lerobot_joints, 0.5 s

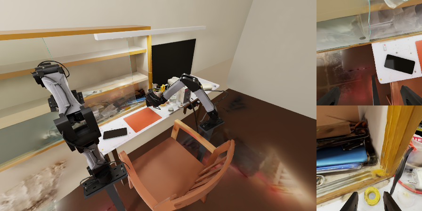R joints 47 129 82 7 49 34, 455 -94 54, 88 -15 -44, -18 -98 -2, 39. L joints 12 76 99 -84 6 10, 273 444 307, 48 0 -88, 0 -100 0, 90. Camera -402 326 689, 70 -42 -58, -51 -86 0
{"right_j1.pos": 47.1, "right_j2.pos": 129.0, "right_j3.pos": 81.7, "right_j4.pos": 7.0, "right_j5.pos": 48.8, "right_j6.pos": 34.1, "right_grip.pos": 42, "left_j1.pos": 11.7, "left_j2.pos": 75.9, "left_j3.pos": 98.9, "left_j4.pos": -84.3, "left_j5.pos": 6.0, "left_j6.pos": 10.3, "left_grip.pos": 97}

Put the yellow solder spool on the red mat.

{"right_j1.pos": 46.4, "right_j2.pos": 132.5, "right_j3.pos": 82.8, "right_j4.pos": 8.0, "right_j5.pos": 48.5, "right_j6.pos": 33.6, "right_grip.pos": 41, "left_j1.pos": 11.7, "left_j2.pos": 75.9, "left_j3.pos": 98.9, "left_j4.pos": -84.3, "left_j5.pos": 6.0, "left_j6.pos": 10.3, "left_grip.pos": 98}
